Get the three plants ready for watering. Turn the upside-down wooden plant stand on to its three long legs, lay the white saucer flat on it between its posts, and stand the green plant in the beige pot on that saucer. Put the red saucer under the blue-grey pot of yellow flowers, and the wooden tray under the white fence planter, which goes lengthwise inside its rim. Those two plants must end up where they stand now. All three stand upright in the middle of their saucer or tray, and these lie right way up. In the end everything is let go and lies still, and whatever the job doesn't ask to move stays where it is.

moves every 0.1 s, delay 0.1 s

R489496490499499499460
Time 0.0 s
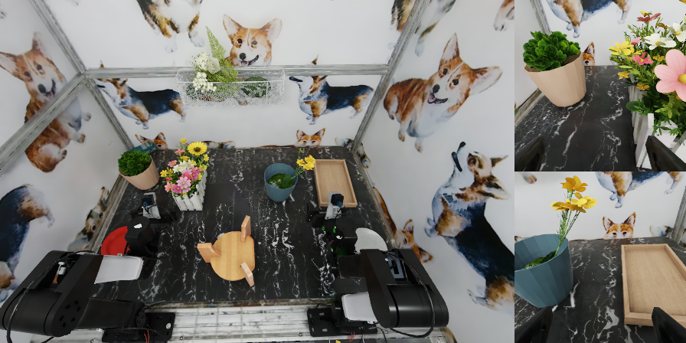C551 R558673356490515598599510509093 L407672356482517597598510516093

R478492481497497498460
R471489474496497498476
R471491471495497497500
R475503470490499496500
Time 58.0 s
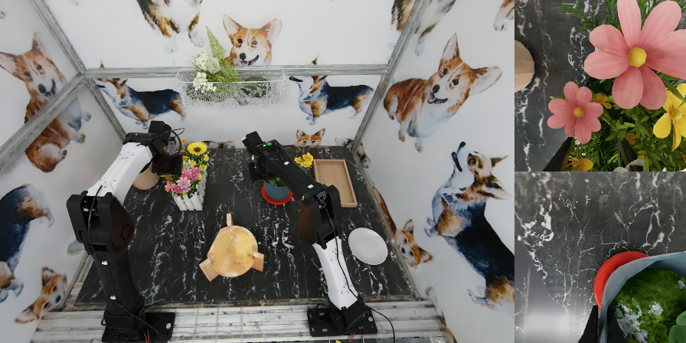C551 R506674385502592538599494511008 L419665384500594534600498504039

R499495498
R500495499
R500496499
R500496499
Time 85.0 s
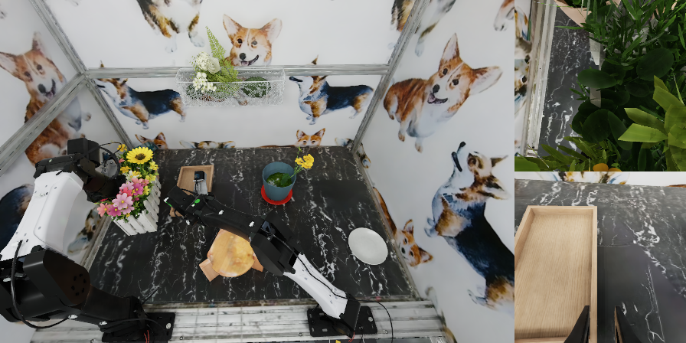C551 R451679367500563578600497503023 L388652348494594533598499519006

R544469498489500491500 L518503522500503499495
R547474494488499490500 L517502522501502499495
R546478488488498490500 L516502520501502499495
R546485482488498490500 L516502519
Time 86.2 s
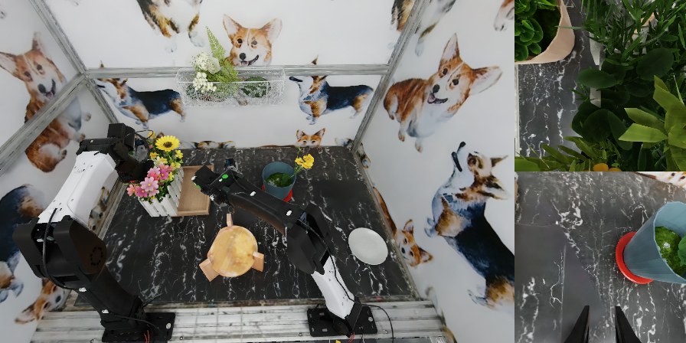C551 R486665361521577561596474500023 L403654367499594535600498508006

R543504477489500491500 L512502514499501499495
R533501482492500493500 L511503509
R534501481492500493500 L510505507
R536503480491500493500 L510506507
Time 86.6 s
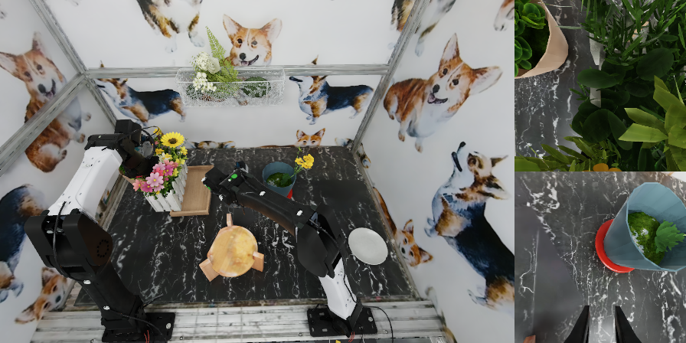C551 R497666357528579555594467499023 L406654372500593536600497506006

R544505477490501491500 L511506511498500499495
R534502482492501493500 L509505507
R534503482492501493500 L509506506
R537505480491501492500 L509506506
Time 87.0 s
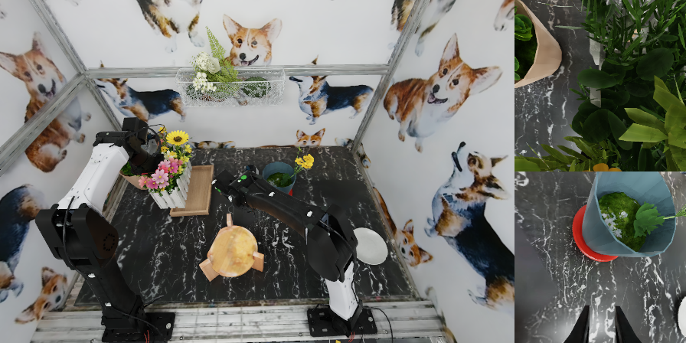C551 R507667353535579550592460499023 L409655376501593536600497505006

R545507477490502490500 L510507510498500500495
R536504482492501492500 L508506507
R536503482492501492500 L508507505
R538505481492502491500 L507507504
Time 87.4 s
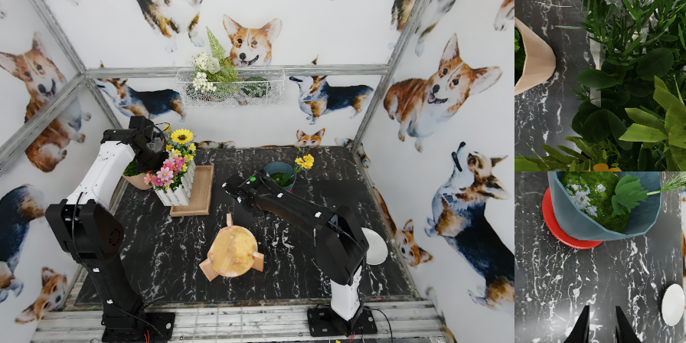C551 R517669348542580543589454499023 L411656379501593536600497504006

R546507477490503489500 L508507507
R537504482492502491500 L507506505
R537504482493502491500 L506508503
R539504481493502490500 L505510501
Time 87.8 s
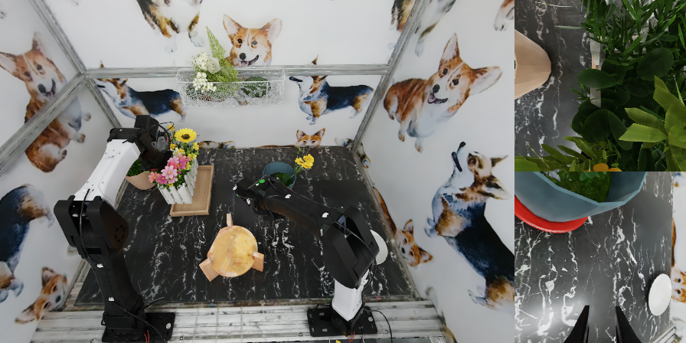C551 R527671344549579536585448499023 L413658382501593536600497503006

R547507478492503489500 L505512503
R538504484493502491500 L504510503
R537504483493502491500 L504511504
R538505481493502490500 L504510505500500499495
